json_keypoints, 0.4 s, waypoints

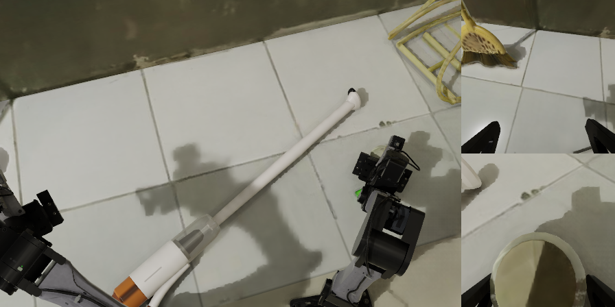R 348 -452 34, 64 -43 -63, -55 -83 1, 92. L 241 400 369, 70 23 -67, 32 -95 0, 92. Camera -104 52 1204, 43 -7 -90, -16 -99 0
{"right": {"points": [270.5, -400.3, 110.2, 378.7, -405.6, 34.1, 316.6, -498.8, 34.7]}, "left": {"points": [156.4, 371.9, 449.8, 258.2, 346.7, 368.9, 222.9, 453.0, 368.9]}}

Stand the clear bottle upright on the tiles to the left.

{"right": {"points": [277.5, -405.4, 90.3, 387.0, -410.8, 16.0, 325.1, -504.2, 16.0]}, "left": {"points": [156.4, 371.9, 449.6, 258.2, 346.7, 368.8, 222.9, 453.0, 368.8]}}
